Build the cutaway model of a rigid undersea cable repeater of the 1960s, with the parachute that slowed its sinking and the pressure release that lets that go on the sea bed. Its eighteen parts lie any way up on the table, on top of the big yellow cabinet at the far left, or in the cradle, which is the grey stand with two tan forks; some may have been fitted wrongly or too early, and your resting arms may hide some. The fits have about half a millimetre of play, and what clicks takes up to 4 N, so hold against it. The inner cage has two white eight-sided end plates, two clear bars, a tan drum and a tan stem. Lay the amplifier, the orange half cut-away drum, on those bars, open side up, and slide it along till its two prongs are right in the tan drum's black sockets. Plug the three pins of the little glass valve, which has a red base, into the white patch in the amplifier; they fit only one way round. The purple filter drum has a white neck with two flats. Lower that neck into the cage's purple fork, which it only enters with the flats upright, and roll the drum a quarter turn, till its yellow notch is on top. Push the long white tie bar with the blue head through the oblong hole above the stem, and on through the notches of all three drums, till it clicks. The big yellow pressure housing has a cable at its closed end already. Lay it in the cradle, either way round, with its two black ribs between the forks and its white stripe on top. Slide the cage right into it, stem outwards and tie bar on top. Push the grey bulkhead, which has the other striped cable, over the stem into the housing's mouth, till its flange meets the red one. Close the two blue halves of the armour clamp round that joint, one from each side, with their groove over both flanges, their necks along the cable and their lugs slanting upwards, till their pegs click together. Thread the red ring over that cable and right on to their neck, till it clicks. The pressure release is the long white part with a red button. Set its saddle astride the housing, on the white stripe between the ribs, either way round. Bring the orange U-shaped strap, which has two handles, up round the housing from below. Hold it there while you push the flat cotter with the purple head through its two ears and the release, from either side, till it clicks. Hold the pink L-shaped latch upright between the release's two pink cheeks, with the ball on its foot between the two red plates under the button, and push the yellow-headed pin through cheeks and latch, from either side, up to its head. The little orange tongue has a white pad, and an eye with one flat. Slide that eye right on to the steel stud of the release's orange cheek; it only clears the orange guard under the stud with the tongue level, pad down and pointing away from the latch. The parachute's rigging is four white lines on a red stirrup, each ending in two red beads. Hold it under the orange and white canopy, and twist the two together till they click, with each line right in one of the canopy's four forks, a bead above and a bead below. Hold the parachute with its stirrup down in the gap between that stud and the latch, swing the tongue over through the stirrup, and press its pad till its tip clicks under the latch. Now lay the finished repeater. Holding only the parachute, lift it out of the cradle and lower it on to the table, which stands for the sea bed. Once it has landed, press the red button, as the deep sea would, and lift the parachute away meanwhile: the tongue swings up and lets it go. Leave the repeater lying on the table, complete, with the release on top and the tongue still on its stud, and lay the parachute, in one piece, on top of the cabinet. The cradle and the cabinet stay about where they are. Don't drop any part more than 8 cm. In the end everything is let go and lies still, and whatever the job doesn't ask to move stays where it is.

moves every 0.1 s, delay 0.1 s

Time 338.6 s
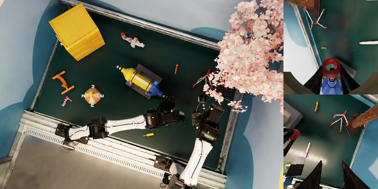C583 R577798271509591540599488505048 L539818288537569562460572444041

L502501499
L501502499
L500504499
L500506499
L500505499
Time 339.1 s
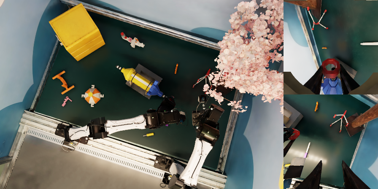C583 R577798271509591540599488505048 L540817288538568562462573443041

L499505499
L499505499
L499505499
L499505499
L500505499
L499505499
L499505499
L500505499
L500505499
L499505499
L500504499
L500504499
L500504499
L500504500
L500503500
L500502499
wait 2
L498504500
L496506500
L494507500
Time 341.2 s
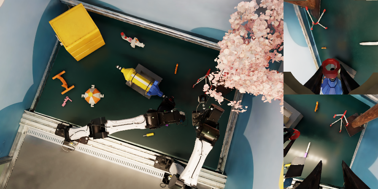C583 R577798271509591540599488505048 L539818288538569562461572443041

L496501500
L500491501501501497490
L502485501501500495490
L501485501501500496490
L501485501501500496490
